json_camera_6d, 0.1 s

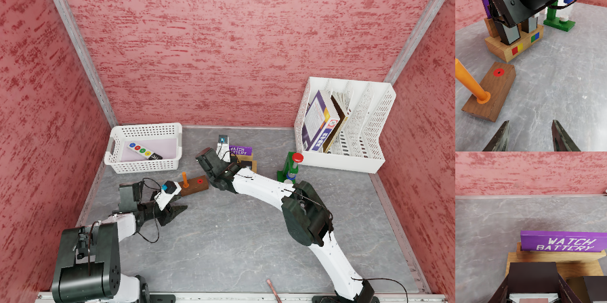R -10 27 987, 10 -33 94, 100 4 -9, 44. L -164 178 894, 73 -9 68, 56 64 -52, 45. Camera 884, 2 -64 -77
{"right": {"position": [-0.010, 0.027, 0.987], "rotation": [0.013, -0.944, -0.329, 0.995, 0.044, -0.086], "gripper": 0.044}, "left": {"position": [-0.164, 0.178, 0.894], "rotation": [0.393, -0.760, -0.517, 0.564, 0.644, -0.517], "gripper": 0.045}}

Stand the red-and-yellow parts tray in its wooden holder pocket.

{"right": {"position": [-0.010, 0.025, 0.989], "rotation": [0.012, -0.942, -0.336, 0.995, 0.044, -0.090], "gripper": 0.000}, "left": {"position": [-0.164, 0.178, 0.894], "rotation": [0.394, -0.760, -0.518, 0.564, 0.644, -0.517], "gripper": 0.045}}
